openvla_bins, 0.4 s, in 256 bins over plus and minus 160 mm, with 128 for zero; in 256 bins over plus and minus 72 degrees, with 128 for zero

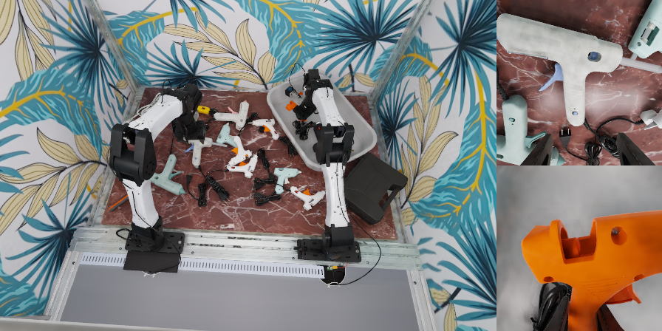R 234 -223 1157, -9 22 97, 72 -66 21, 24. L -207 -94 1011, 5 45 89, 100 -3 -4, 57. Camera 951, 0 -48 -88

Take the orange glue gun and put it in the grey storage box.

128 128 127 128 128 128 0 128 127 128 128 128 128 160
